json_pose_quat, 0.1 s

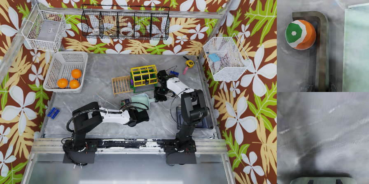R 304 -168 50, -4 26 -97, -99 -16 0, 24. L 218 13 21, 61 12 -78, 21 -98 2, 16. Camera -161 -26 981, 49 -2 -87, 0 -100 2
{"right": {"position": [0.304, -0.168, 0.050], "rotation": [0.086, -0.755, 0.643, 0.099], "gripper": 0.024}, "left": {"position": [0.218, 0.013, 0.021], "rotation": [0.025, -0.938, -0.104, -0.330], "gripper": 0.016}}

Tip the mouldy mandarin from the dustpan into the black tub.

{"right": {"position": [0.304, -0.169, 0.049], "rotation": [0.078, -0.754, 0.645, 0.096], "gripper": 0.000}, "left": {"position": [0.198, 0.021, 0.022], "rotation": [0.045, -0.932, -0.110, -0.343], "gripper": 0.000}}
